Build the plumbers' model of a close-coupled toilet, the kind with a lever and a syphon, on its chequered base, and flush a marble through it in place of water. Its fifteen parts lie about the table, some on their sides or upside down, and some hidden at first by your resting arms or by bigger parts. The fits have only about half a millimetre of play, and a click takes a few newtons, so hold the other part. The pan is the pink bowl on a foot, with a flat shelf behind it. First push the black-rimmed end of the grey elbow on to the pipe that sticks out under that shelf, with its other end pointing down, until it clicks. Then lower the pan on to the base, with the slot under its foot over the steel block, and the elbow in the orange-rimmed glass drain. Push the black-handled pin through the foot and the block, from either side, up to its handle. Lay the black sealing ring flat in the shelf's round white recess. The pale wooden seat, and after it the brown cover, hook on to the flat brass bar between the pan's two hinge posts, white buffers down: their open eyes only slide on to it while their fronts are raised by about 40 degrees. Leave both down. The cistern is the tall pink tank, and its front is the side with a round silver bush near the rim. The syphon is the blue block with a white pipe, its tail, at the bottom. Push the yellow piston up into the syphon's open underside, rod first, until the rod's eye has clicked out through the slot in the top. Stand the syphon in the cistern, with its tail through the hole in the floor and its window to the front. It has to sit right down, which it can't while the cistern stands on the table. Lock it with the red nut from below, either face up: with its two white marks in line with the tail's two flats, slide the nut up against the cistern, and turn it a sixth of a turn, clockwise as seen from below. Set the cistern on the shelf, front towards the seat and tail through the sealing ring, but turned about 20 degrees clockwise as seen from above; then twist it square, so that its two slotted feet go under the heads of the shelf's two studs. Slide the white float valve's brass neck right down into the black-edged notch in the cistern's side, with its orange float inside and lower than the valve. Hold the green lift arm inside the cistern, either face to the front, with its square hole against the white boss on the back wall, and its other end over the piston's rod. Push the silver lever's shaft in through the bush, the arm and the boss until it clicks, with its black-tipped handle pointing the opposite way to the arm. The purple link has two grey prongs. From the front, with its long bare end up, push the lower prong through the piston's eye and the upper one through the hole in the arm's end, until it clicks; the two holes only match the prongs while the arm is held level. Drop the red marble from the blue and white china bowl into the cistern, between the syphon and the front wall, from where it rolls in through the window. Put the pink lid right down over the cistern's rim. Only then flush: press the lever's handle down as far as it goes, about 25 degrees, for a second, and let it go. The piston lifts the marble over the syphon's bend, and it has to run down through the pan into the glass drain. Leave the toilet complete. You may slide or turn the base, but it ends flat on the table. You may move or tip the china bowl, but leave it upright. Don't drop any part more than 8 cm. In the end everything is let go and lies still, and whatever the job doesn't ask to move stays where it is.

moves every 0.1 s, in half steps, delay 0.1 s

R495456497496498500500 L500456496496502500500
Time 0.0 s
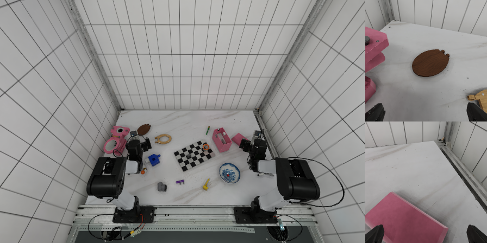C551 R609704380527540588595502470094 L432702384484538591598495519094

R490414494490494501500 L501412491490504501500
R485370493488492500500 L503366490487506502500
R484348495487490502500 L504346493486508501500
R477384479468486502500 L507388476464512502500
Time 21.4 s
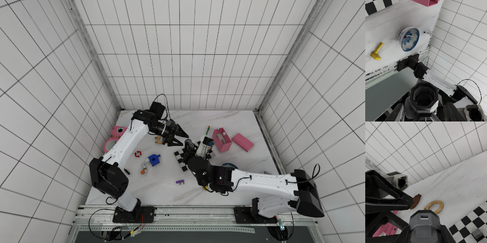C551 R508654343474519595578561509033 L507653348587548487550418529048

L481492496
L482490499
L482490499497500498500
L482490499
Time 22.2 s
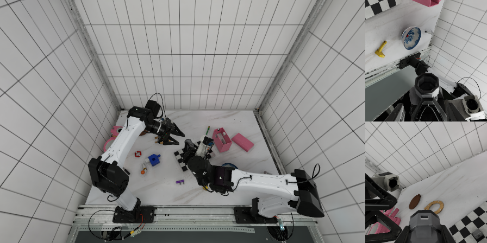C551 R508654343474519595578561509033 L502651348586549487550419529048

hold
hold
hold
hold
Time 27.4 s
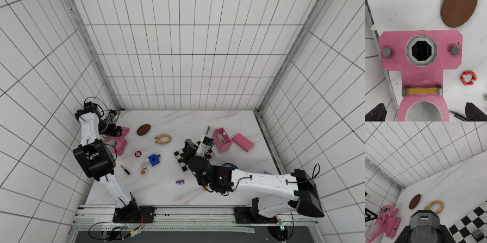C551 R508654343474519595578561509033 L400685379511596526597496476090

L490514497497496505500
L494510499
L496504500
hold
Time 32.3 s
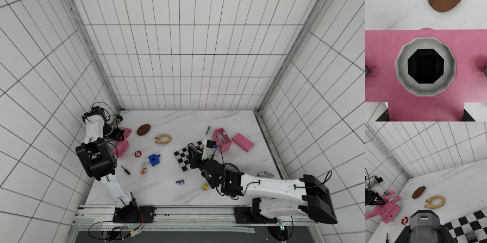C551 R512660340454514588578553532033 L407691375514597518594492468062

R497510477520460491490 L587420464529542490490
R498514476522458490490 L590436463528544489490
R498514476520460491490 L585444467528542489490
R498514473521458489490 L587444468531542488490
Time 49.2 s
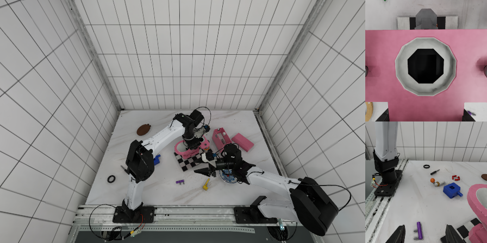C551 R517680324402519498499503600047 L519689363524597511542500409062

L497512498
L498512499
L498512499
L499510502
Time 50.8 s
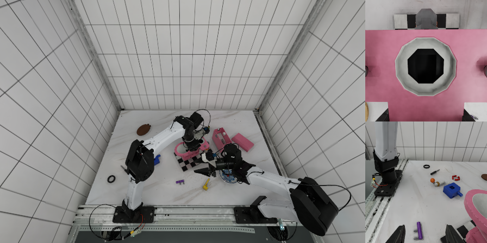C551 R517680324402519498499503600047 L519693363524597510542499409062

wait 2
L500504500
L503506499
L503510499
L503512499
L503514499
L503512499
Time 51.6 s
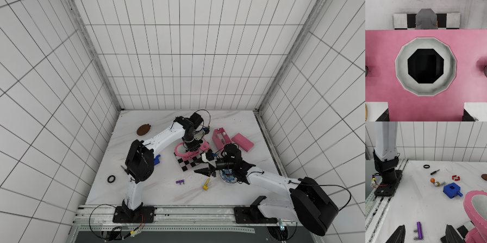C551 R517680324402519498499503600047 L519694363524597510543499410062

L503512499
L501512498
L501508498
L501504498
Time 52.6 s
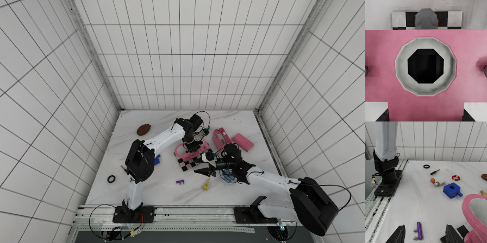C551 R517680324402519498499503600047 L519697363524597510543499410062

L499512502
L499510502
L498510503
L499510502
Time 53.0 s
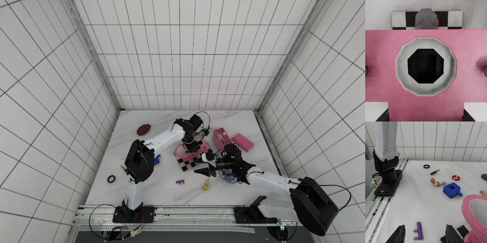C551 R517680324402519498499503600047 L519697363524596511543499410062

L499510502
L499510502
L499510502
L499508502
L499508502
L499508502
L499508502
L499508502
L499508502
L499508502
L499508502
L499508502
L499508502
L499508502
L499508502
L503502499500500500516
L504498498501502498516
L504498498500502500514
L498498492
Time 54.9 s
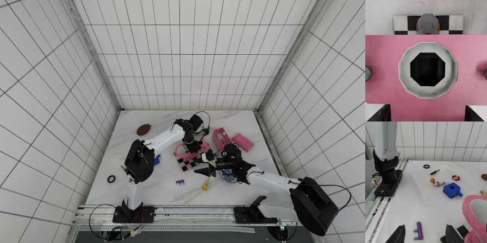C551 R517680324402519498499503600047 L520697364526596513543500410076

L488478488495500504500
L480458486495500504500
L477440484495500504500
L476426481495500504500
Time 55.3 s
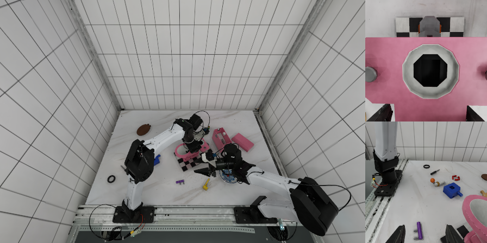C551 R517680324402519498499503600047 L520696365526596513543501410076

L452430471488486504500
L425440462483472506500
L428456461483472506500
L418464458479464504500
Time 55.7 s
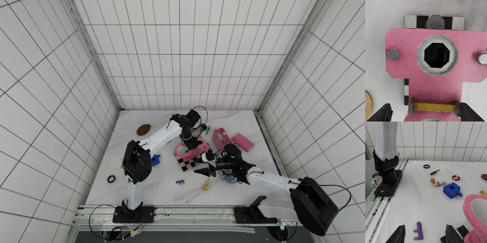C551 R517680324402519498499503600047 L516688365526596513548498413077

L409474457476458504500
L426484456478466505500
L425488455476464504500
L422492451475460503500
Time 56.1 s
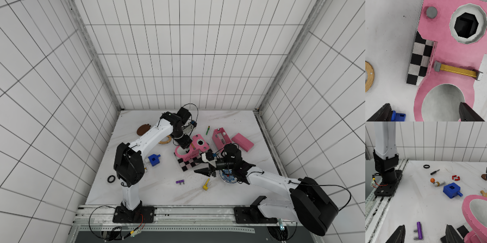C551 R517680324402519498499503600047 L504686364523597512564494423077

L408500447470454503500
L401504448470448503500
L434498451476462502500
L439500450475464499500
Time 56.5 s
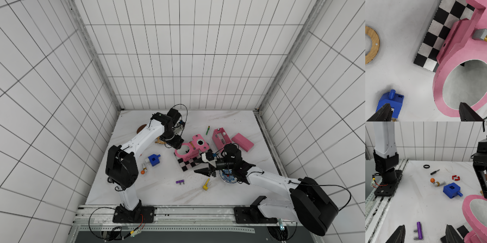C551 R517680324402519498499503600047 L490688361519598508579489440077

L435502449475460499500
L444500453477468500500
L437498453477464500500
L436500452475462499500
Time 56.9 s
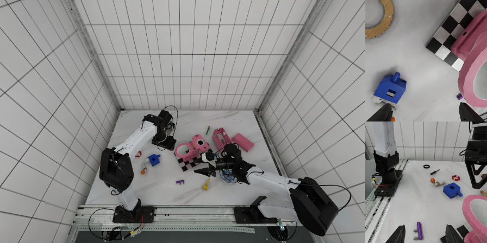C551 R517680324402519498499503600047 L480690359518598505589486456077

L447500452476468497500
L438500451475464499500
L438500449473462498500
L451498450476468497500
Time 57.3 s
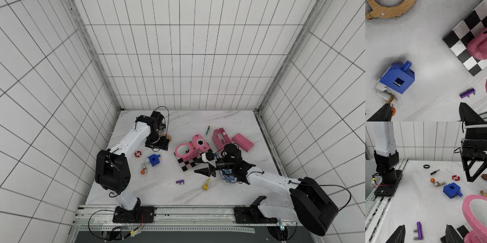C551 R517680324402519498499503600047 L470692358518598502595483473077

L444500450475464499500
L441500446473462498500
L454498449476470497500
L445498448473464498500
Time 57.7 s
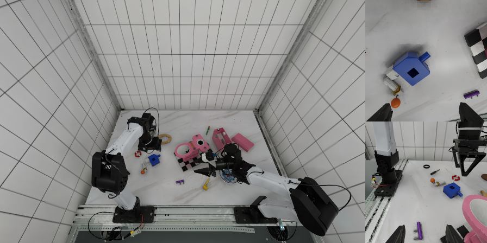C551 R517680324402519498499503600047 L460695356518598500598482493077

L444500445473462498500
L457498446476470497500
L450498444473466498500
L447498445472462497500
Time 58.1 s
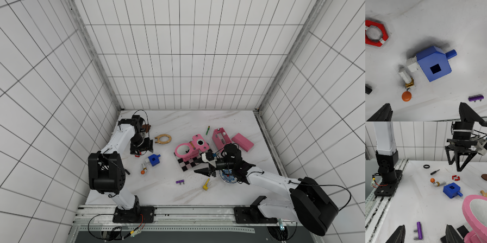C551 R517680324402519498499503600047 L449697354518598497598482512077

L459496448474470496500
L451500445473464495500
L451504442470462496500
L464502448471470494500
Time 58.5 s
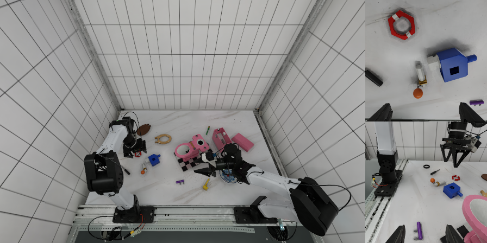C551 R517680324402519498499503600047 L439698352519598496594483530077

L457510446468466495500
L454520444466464494500
L464516448468470495500
L459522448466466494500
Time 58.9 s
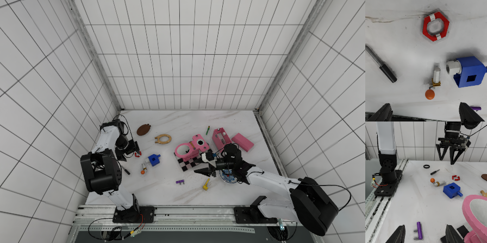C551 R517680324402519498499503600047 L428701349521598494587484548077

L466524452469470493500
L465526453469468493500
L468526455471472494500
L480520460475478495500
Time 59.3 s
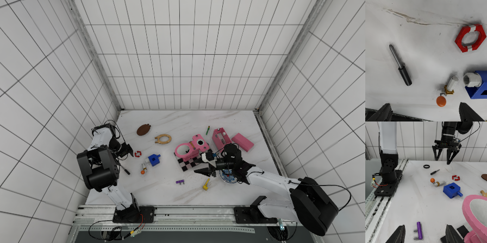C551 R517680324402519498499503600047 L420706346523597491577487562077

L489516463477482496500
L494510464478484494500
L497508466478486494500
L499506467478488494500
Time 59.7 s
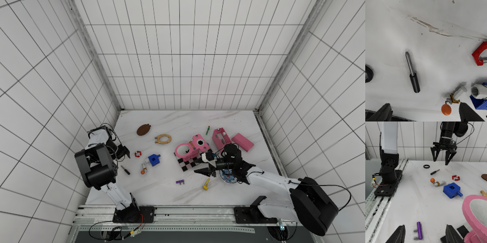C551 R517680324402519498499503600047 L415709345524597490571489569077

L502506466478488494500
L501504468479490492500
L501504468479490492500
L505500468481492493500
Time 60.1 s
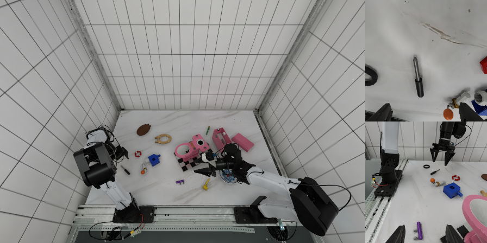C551 R517680324402519498499503600047 L412711344525596489568491573077

L510496471483494494500
L514492473483496494500
L516492473483496494500
L517492471484498492500
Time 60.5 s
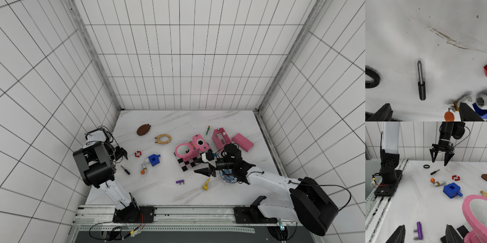C551 R517680324402519498499503600047 L411712344525596489567491574077

L517492471484498492500
L517490471484498492500
L515492474484498492500
L512492479487500495500
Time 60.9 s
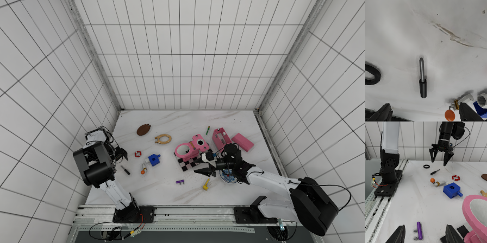C551 R517680324402519498499503600047 L412712342526596486566493575077

L510492487493500496500
L505492496
L502494501
L500494504
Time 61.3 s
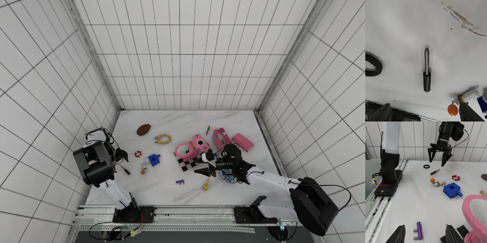C551 R517680324402519498499503600047 L413712340528594481565495576077

L500496504
L500498504
hold
hold
L505518499502502501464
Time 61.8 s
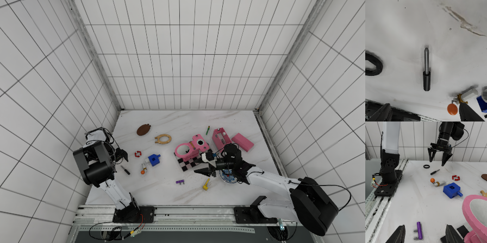C551 R517680324402519498499503600047 L413711340528594482565495576077

L510534499502502501464
L514546497500502500480
L515548495
L510544499
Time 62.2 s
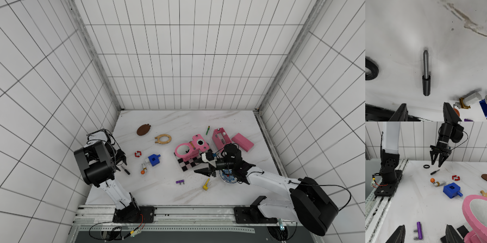C551 R517680324402519498499503600047 L414714339528594481566495575041

L508542498
L507538497
L507532497
L508532495
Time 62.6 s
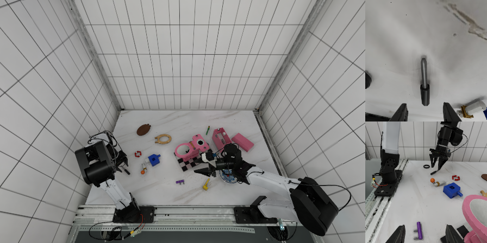C551 R517680324402519498499503600047 L415718339527595482566495575041

L508532495
L510534492
L510534492
L509528493
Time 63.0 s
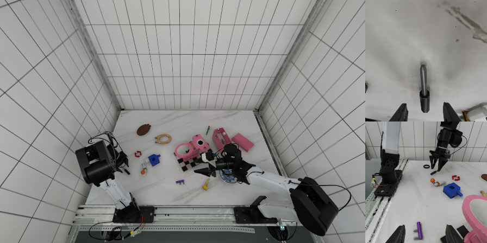C551 R517680324402519498499503600047 L415720339527595483566495575041

L508522495
L508518495
L507518492
L507518492
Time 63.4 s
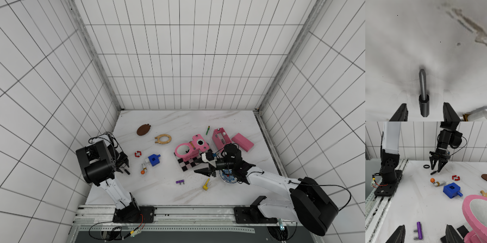C551 R517680324402519498499503600047 L415721339527595483566495575041

L507514492
L504508498
hold
hold
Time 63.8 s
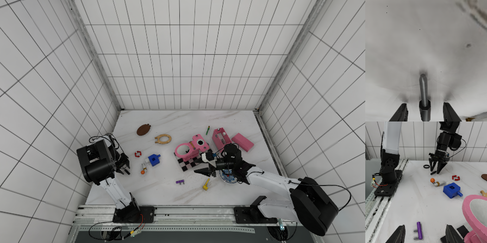C551 R517680324402519498499503600047 L416723338528594481566496575041

hold
hold
L501500498500500500460
L501500498500500500460
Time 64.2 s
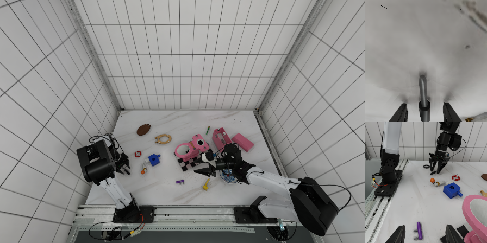C551 R517680324402519498499503600047 L416724338528594482566496575030

L501500498500500500482
L500500500500500500490
L500500500500500500490
L500500500500500500490
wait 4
R471500506494508499481 L504476500501500498490
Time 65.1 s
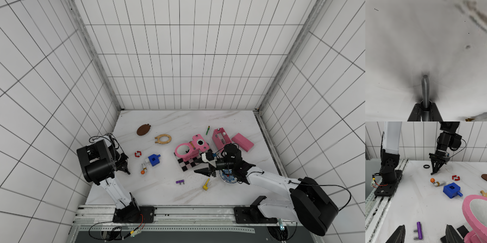C551 R517680324402519498499503600047 L416724338528594482566496575011

R442500514486514496481 L509452501503500499490
R428498520484518495489 L513438501504500498490
R416490531481524496500 L532422510515496498490
R415482540482530499500 L550416518523492497490
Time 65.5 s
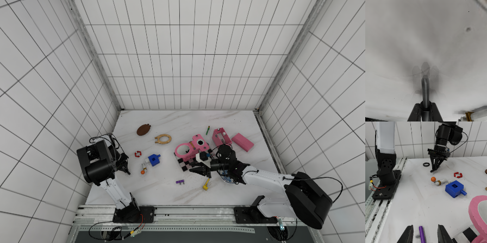C551 R510682324403523501503510600029 L417721337528594481566496575011

R419482542482530499500 L560422517526492495490
R419486542480532498500 L571428514526490492490
R416486543480532498500 L574436509522488490490
R419488538480530498500 L571440510522486490490
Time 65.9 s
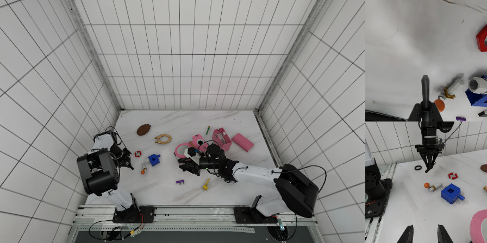C551 R498680328404526510515517597029 L426710341528596494565486575011

R419494538479530497500 L572436513525486489490
R420500536475532495500 L573434514527486490490
R424504534475530495500 L570436516527486490490
R422506533475530495500 L570436519527486490490
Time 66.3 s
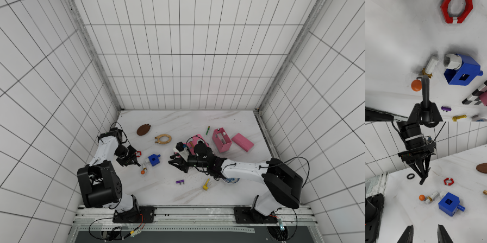C551 R484678332406528519526525593029 L437701342531595505561476575011

R425508532476530493500 L564438522527484490490
R427508528476528493500 L561442523527486490490
R449508519483522494500 L542454520521488492490
R474510512487514495500 L535460519520488493490
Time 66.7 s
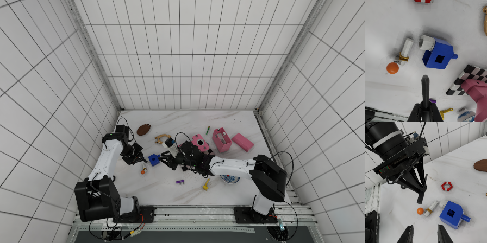C551 R472678337409532527537533587029 L447693344534593516557466575011

R491512507491510495500 L531464519519490492490
R492510505495506497500 L531462519520492493490
R489506503 L526462518519492495490
R490504501 L522466518518494497490
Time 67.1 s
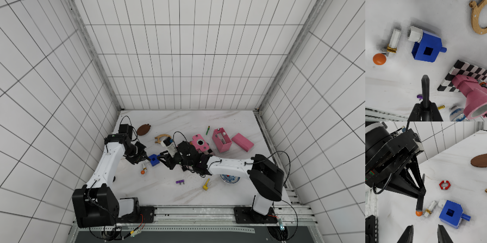C551 R471679338411534530542536584029 L452689344535591522554462575011

R488504500 L520470517518494497490
R489502498 L515470518518494497490
R492500498 L513470517517496499490
R497500498 L510472518517496499490
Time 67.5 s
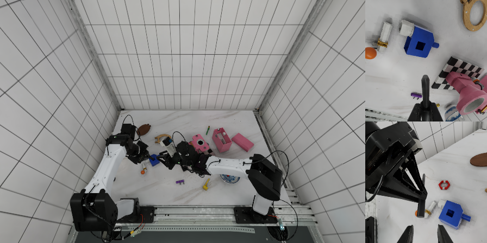C551 R470679338411535530543536583029 L455687345536590525551458575011

L510474518516496500490
L503474518516498500490
L501476517516498500490
L497478517513498501490
